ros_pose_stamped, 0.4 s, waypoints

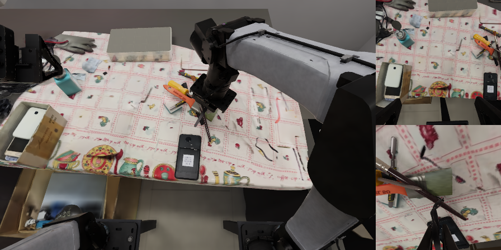R 332 -47 80, 1 12 -99, -56 -82 -11, 14. L 273 273 307, 47 -1 -88, -1 -100 0, 95. Camera 56 -3 551, 43 2 -90, 2 -100 -1
right_pose: {position: {x: 0.3318, y: -0.0468, z: 0.0797}, orientation: {x: -0.955, y: 0.291, z: 0.012, w: 0.059}}
right_gripper: {position: 0.0139}
left_pose: {position: {x: 0.2734, y: 0.2729, z: 0.3069}, orientation: {x: 0.970, y: -0.005, z: 0.244, w: 0.003}}
left_gripper: {position: 0.0946}

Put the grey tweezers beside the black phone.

right_pose: {position: {x: 0.2772, y: -0.0787, z: 0.0628}, orientation: {x: -0.995, y: 0.099, z: 0.001, w: 0.015}}
right_gripper: {position: 0.0000}
